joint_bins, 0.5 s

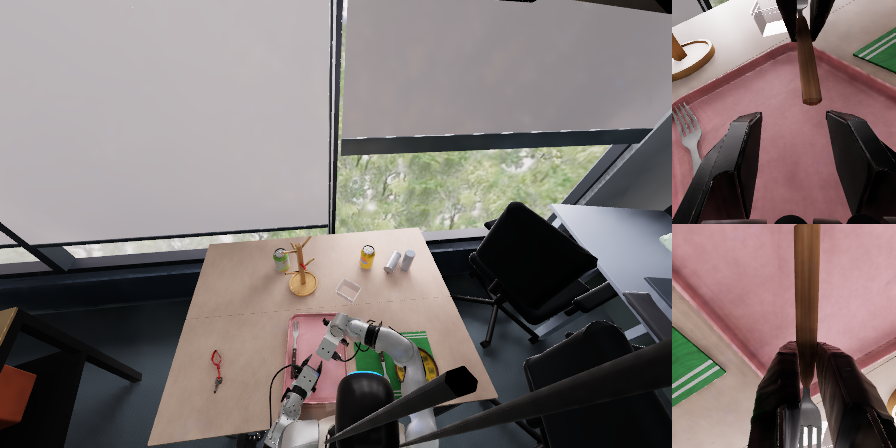R joints -107 -17 90 25 12 2 65, 295 81 84, 10 19 -98, 41 89 21, 10. L joints 30 36 -4 -48 -11 16 -3, 221 130 73, 90 -34 -26, -41 -88 -23, 36. Camera -44 72 1007, 70 1 -71, 5 -100 3

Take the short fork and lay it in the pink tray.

127 129 129 129 128 129 128 0 128 127 127 129 128 127 128 112
